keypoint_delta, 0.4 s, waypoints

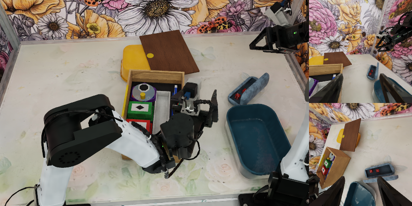R 330 598 687, -63 70 34, 77 49 40, 72. L 127 602 508, 34 -8 94, 92 -17 -35, 77. Camera 813, 0 79 61, 100 0 0

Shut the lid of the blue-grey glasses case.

R540553462482413549445484482 L500500500505499499496500502
